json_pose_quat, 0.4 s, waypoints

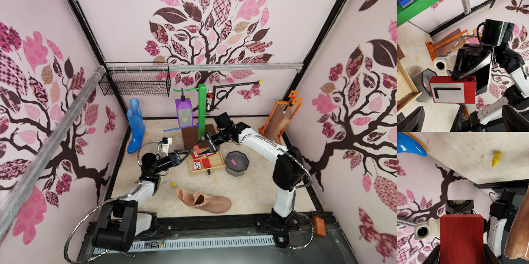R 301 64 243, -20 86 -47, -82 -41 -41, 41. L 278 119 248, 43 -90 4, -42 -16 90, 89. Camera -137 84 911, 64 -3 -77, -4 -100 0
{"right": {"position": [0.301, 0.064, 0.243], "rotation": [0.409, -0.777, 0.359, 0.317], "gripper": 0.041}, "left": {"position": [0.278, 0.119, 0.248], "rotation": [0.648, 0.694, -0.005, 0.315], "gripper": 0.089}}

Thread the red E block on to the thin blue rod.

{"right": {"position": [0.298, 0.063, 0.260], "rotation": [0.426, -0.775, 0.343, 0.317], "gripper": 0.000}, "left": {"position": [0.276, 0.118, 0.253], "rotation": [0.650, 0.691, -0.015, 0.316], "gripper": 0.090}}
